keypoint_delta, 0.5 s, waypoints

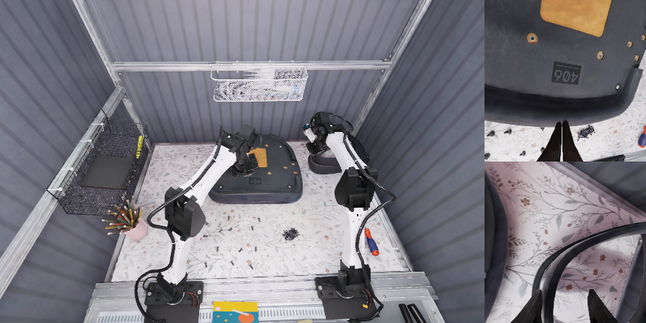R 355 759 703, 14 89 44, 88 -31 35, 45. L 21 687 510, 25 94 24, 94 -29 18, 0. Camera 881, -1 77 64, 100 1 0

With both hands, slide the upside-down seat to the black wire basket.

R506482454466489509459505511 L529551526431503529429490534
